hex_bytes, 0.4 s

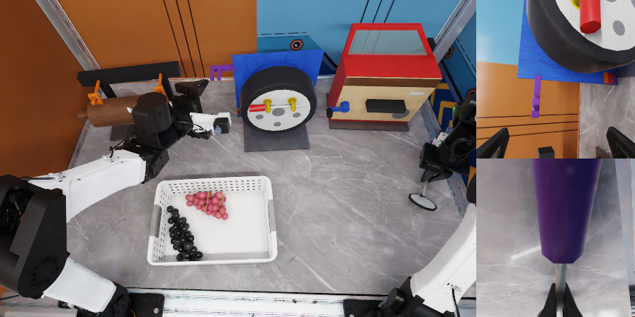R 471 693 323, -8 98 -17, 88 -1 -47, 7. L -108 520 478, 52 24 82, 4 95 -31, 98. Camera 720, -5 86 50, 100 6 0

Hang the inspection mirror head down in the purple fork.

6325326FC713B7E41EFFF34E8046677455EE7C5000
